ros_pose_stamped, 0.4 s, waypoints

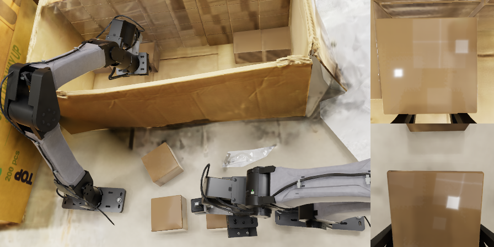R -9 -108 46, -5 32 -95, 99 15 0, 91. L 432 211 45, 37 0 -93, 0 -100 0, 43. Camera -115 -204 853, 38 27 -88, 10 -96 -25
right_pose: {position: {x: -0.0089, y: -0.1083, z: 0.0455}, orientation: {x: -0.644, y: -0.747, z: -0.107, w: 0.124}}
right_gripper: {position: 0.0914}
left_pose: {position: {x: 0.4322, y: 0.2114, z: 0.0447}, orientation: {x: 0.982, y: 0.001, z: 0.191, w: 0.002}}
left_gripper: {position: 0.0433}

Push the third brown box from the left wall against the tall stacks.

right_pose: {position: {x: -0.0087, y: -0.1085, z: 0.0456}, orientation: {x: -0.644, y: -0.747, z: -0.108, w: 0.124}}
right_gripper: {position: 0.0917}
left_pose: {position: {x: 0.4435, y: 0.2148, z: 0.0457}, orientation: {x: 0.978, y: 0.001, z: 0.208, w: 0.001}}
left_gripper: {position: 0.0420}
